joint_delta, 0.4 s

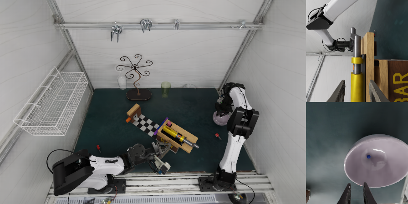R joints -15 131 122 -88 -1 -5, 403 -420 101, -11 5 -99, -21 -98 -3, 19. L joints -62 73 16 53 6 86, 149 -30 174, 36 -93 -9, -10 6 -99, 37. Camera -135 66 887, 64 -2 -76, -2 -100 1

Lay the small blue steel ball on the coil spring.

R476576568470506521499 L500500500500500500501
